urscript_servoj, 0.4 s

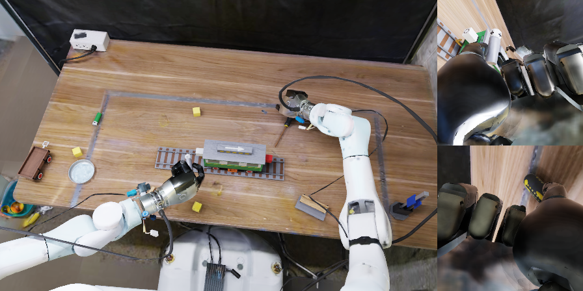R joints -17 -23 -18 -63 -126 51 -10, 720 -211 50, 31 -18 -93, -57 -82 -4, 41, tips 33 -132 245, 35 -184 246, 32 -137 144, 51 -142 133, 63 -144 118. L joints 72 88 31 -137 115 18 1, 422 123 166, 91 1 -41, 16 -93 34, 14, tips -38 153 232, -39 176 232, -17 148 143, 1 156 132, 19 161 122. Camera 32 1 1135, 43 4 -90, 9 -100 0
servoj([-0.2899, -0.4037, -0.3206, -1.1066, -2.2077, 0.8937, -0.1722]) # right
rq_move(144) # right
set_thumb([0.033, -0.132, 0.245]) # right
set_index([0.035, -0.184, 0.246]) # right
set_middle([0.032, -0.137, 0.144]) # right
set_ring([0.051, -0.142, 0.133]) # right
set_little([0.063, -0.144, 0.118]) # right
servoj([1.2612, 1.5308, 0.5465, -2.3945, 2.0053, 0.3139, 0.0104]) # left
rq_move(217) # left
set_thumb([-0.038, 0.153, 0.232]) # left
set_index([-0.039, 0.176, 0.232]) # left
set_middle([-0.017, 0.148, 0.143]) # left
set_ring([0.001, 0.156, 0.132]) # left
set_little([0.019, 0.161, 0.122]) # left

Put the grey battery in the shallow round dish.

rq_move(137) # right
set_thumb([0.033, -0.133, 0.245]) # right
servoj([2.0852, 1.2150, -0.3758, -2.2429, 1.8691, 0.1496, 0.2771]) # left
rq_move(241) # left
